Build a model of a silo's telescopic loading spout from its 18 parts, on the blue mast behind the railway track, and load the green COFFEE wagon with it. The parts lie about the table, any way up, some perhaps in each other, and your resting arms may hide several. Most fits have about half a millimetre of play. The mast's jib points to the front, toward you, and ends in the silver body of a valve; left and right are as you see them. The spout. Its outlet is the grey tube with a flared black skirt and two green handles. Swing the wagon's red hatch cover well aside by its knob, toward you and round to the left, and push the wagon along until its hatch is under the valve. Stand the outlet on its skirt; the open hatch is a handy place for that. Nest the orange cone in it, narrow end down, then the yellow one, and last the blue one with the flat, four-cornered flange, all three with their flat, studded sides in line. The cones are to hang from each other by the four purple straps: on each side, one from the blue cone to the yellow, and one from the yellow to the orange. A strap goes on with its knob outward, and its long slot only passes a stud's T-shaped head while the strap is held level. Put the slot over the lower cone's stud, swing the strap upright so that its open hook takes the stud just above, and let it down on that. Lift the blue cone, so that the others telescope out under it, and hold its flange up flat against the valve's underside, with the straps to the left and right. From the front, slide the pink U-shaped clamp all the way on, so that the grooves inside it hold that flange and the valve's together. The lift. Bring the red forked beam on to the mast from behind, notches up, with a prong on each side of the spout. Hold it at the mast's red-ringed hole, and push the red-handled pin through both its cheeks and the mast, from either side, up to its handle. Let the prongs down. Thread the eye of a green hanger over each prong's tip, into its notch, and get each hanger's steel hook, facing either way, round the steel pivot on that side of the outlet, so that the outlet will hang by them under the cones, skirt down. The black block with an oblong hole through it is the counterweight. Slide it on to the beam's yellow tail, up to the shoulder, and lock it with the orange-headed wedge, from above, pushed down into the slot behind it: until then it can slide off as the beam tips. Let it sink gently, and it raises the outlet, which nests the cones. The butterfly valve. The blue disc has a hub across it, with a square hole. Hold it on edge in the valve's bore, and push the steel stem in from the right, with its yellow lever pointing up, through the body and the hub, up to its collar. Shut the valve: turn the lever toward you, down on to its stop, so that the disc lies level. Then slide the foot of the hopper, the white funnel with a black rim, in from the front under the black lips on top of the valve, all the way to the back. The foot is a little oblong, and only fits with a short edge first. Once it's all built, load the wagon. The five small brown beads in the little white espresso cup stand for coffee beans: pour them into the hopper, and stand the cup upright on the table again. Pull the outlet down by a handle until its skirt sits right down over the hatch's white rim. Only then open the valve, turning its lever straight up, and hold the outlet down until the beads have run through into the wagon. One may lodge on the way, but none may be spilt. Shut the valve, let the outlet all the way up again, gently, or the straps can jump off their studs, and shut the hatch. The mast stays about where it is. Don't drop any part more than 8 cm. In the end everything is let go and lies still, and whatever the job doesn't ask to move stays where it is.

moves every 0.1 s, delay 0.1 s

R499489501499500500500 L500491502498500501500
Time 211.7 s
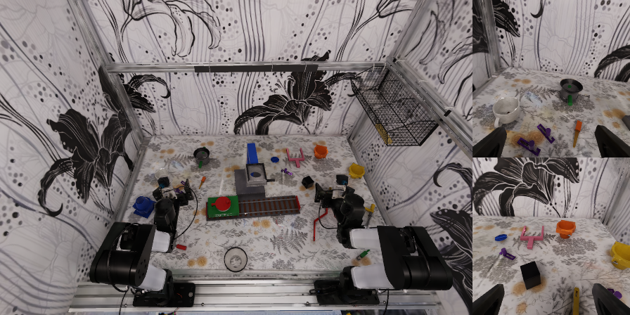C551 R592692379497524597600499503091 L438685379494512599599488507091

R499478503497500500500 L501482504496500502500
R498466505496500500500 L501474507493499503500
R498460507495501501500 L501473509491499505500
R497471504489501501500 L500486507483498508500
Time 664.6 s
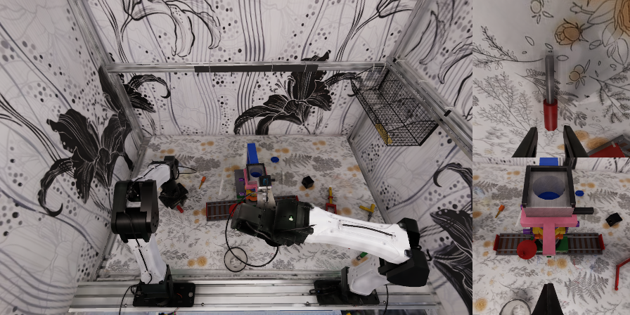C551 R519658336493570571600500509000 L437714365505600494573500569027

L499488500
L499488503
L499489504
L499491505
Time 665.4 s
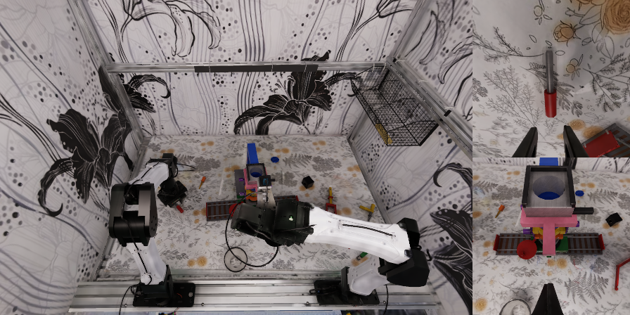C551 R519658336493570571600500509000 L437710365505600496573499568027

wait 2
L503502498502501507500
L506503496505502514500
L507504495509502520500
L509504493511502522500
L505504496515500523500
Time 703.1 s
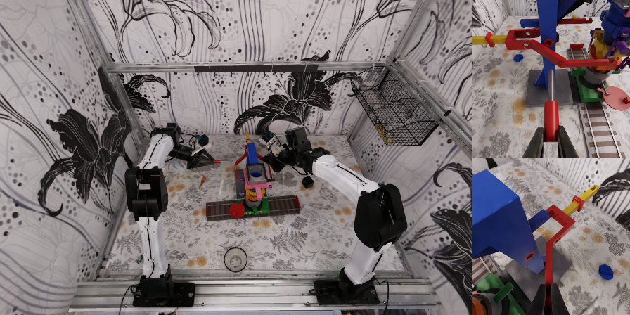C551 R528675398441565549564500577007 L476676397587550504505500400014

R499499496
R499499491
R499500487
R498499485500499499493
R498499486
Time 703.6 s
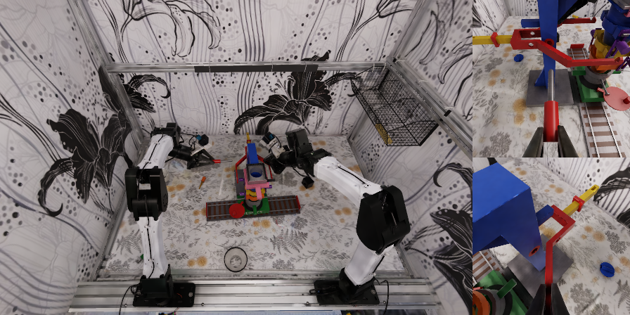C551 R528675396441565548564500577007 L476676397587550505505500400014

R500501486
R501502489
R500503491
R500504492
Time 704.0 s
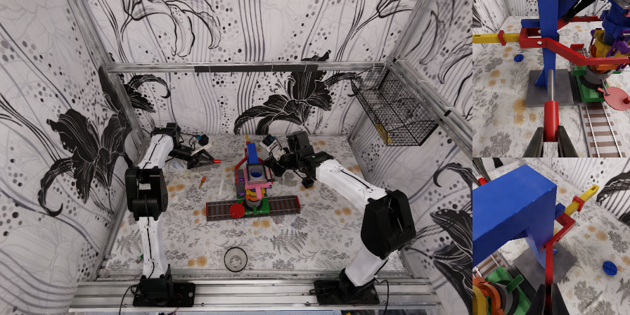C551 R528674392440564548563500578007 L476676398587550505505500400014

R500504491
R500502493
R500501495
R500501497
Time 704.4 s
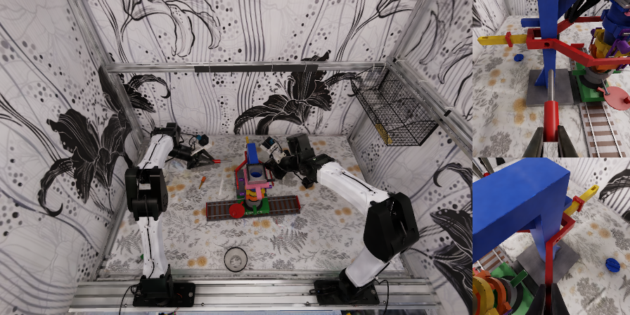C551 R528674389440565547562500578007 L476676398586550505505500400014

R500502498
R500502498
R499502499
hold
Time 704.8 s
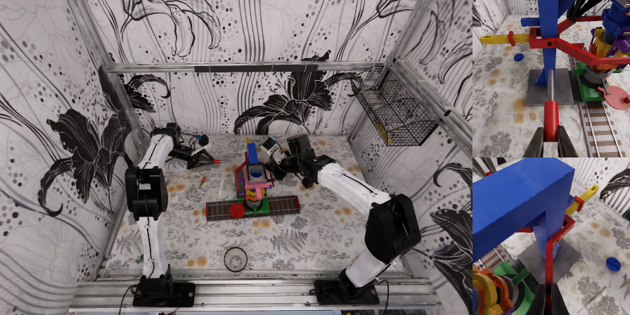C551 R528674388440565547562500578007 L476676398586550505505500400014

hold
hold
hold
hold
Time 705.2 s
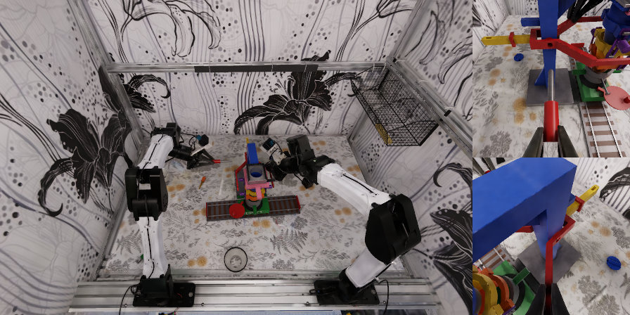C551 R528675388441566547563500578007 L476676398586550505505500400014

hold
hold
hold
hold
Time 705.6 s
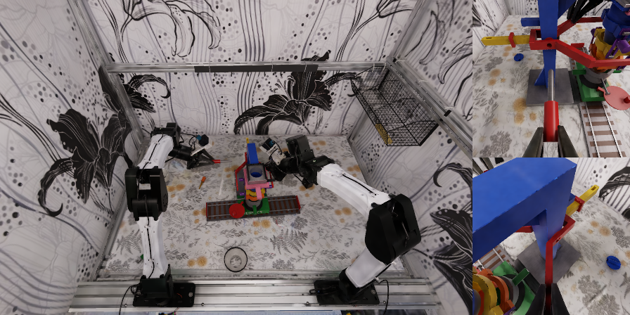C551 R528675388442566548563500577007 L476676398586550505505500400014

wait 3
R500500499
R500499499
R500499500501500501493
hold
hold
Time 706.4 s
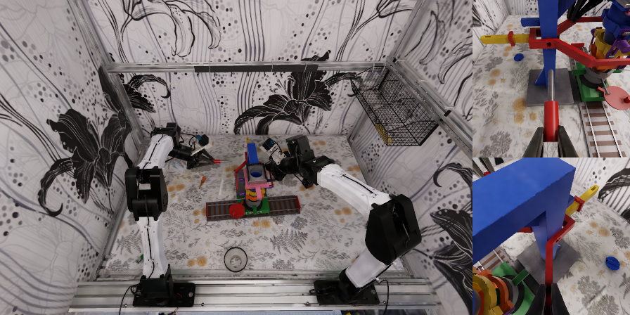C551 R528675388441565548563500577007 L476676398586550505505500400014

R500499500
R500499500
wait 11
R499500499
hold
hold
hold
hold
L509500500501499499490
L518500501
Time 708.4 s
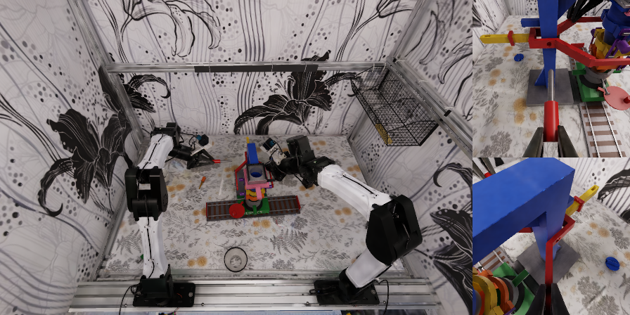C551 R528674388441564549564500577007 L476676397586550505506500400014

L516499502
L519497505502498499490
L516498506502497498490
L515499505501497498490
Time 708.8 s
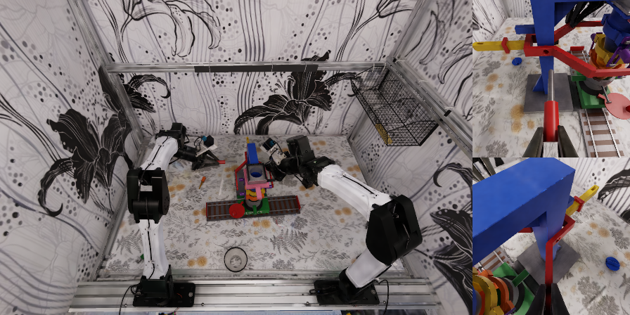C551 R528674388441564549564500577007 L482676396587550505505500400014

L512498507502497498490
L510498508502498499490
L510498507
L511498506502498499490
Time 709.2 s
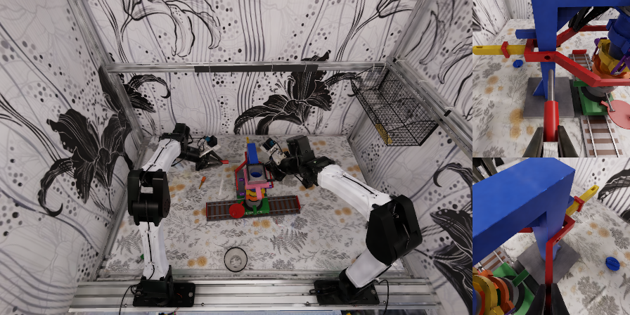C551 R528674388441564549564500577007 L485676397587549507508500400014

L508499505
L506499504
L505498506
L504499505
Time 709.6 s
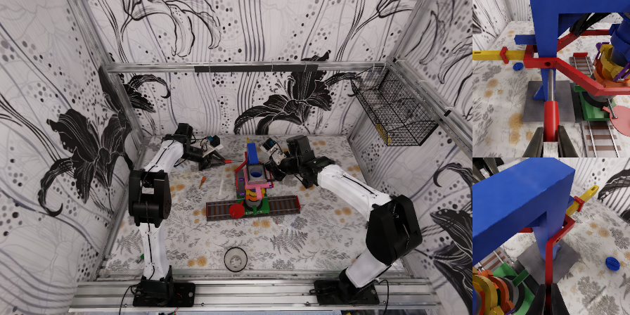C551 R528674388441564549564500577007 L487676397587548508509500400014

L503500504
L502501503
L501500503
L500500503
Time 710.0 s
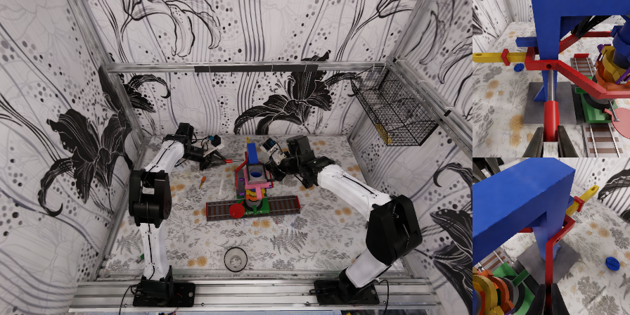C551 R528674388441564549564500577007 L488676397587548508509501400014

L500500503
L500500502
hold
hold
